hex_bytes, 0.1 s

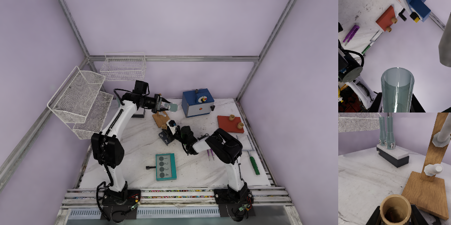R -20 793 505, -77 18 61, 62 -2 78, 36. L 5 580 515, 92 37 9, 20 -69 70, 28. Camera 882, 1 78 63, 100 -1 0

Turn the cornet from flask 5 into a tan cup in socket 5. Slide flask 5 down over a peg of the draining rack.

80080080080B802800BDA7FB7F8803800800800D56
